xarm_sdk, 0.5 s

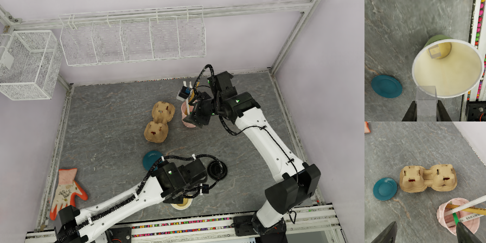R 403 -59 250, 29 66 -69, 92 -39 1, 70. L 146 17 149, 5 2 -100, -99 13 -5, 22. Camera 54 -17 895, 43 -2 -90, -9 -100 -2
right.set_servo_cartesian([403.4, -59.1, 250.0, 179.1, -46.1, 67.4])
right.set_gripper_position(645)
left.set_servo_cartesian([146.2, 16.7, 148.5, -177.4, 1.6, -97.6])
left.set_gripper_position(204)

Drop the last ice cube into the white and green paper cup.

right.set_servo_cartesian([403.3, -59.1, 249.9, 179.1, -46.1, 67.4])
right.set_gripper_position(655)
left.set_servo_cartesian([126.9, 1.1, 149.9, -174.2, 2.0, -94.5])
left.set_gripper_position(156)
